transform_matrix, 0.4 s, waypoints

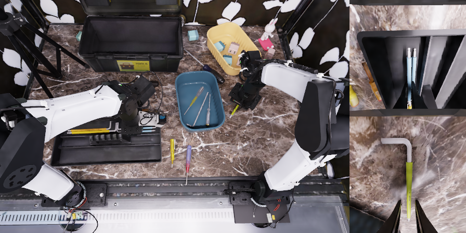R 325 -275 15, 1 0 -100, -60 -80 0, 27. L 228 122 25, 0 0 -100, -100 -4 0, 7. Camera 0 0 700, 38 -3 -93, -1 -100 3
right matrix: 0.801 -0.599 0.005 0.325 -0.599 -0.801 0.001 -0.275 0.004 -0.003 -1.000 0.015; gripper: 0.027
left matrix: 0.043 -0.999 -0.004 0.228 -0.999 -0.043 0.002 0.122 -0.002 0.004 -1.000 0.025; gripper: 0.007

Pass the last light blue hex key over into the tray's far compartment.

right matrix: 0.801 -0.599 0.001 0.322 -0.599 -0.801 0.005 -0.275 -0.003 -0.005 -1.000 0.011; gripper: 0.000
left matrix: 0.046 -0.999 -0.002 0.229 -0.999 -0.046 -0.001 0.122 0.001 0.002 -1.000 0.025; gripper: 0.022
